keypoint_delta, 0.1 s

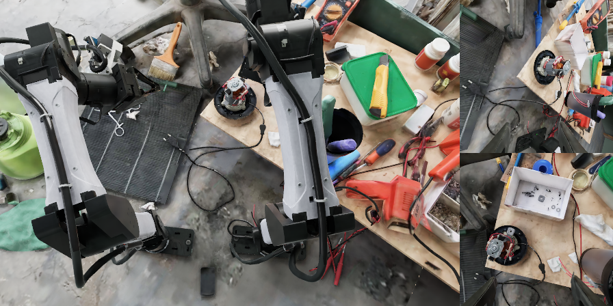R 92 521 353, 16 88 45, 92 3 -39, 73. L -171 559 334, 63 69 37, 71 -70 8, 46. Camera 842, 1 94 33, 100 -1 0

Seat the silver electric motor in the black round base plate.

done
